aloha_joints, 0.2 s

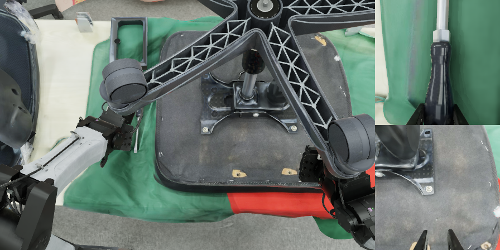R joints 21 59 41 -33 14 15, 283 -242 155, 66 1 -75, 1 -100 0, 24. L joints -19 98 52 -30 -19 -13, 329 259 29, 32 24 -92, -1 -97 -26, 32. Camera 62 37 909, 33 2 -94, 7 -100 0
[-0.324, 1.714, 0.910, -0.522, -0.330, -0.232, 0.34, 0.372, 1.035, 0.721, -0.570, 0.240, 0.268, 0.26]

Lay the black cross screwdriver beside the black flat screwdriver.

[-0.329, 1.721, 0.904, -0.516, -0.338, -0.248, 0.27, 0.372, 1.035, 0.721, -0.570, 0.240, 0.268, 0.25]
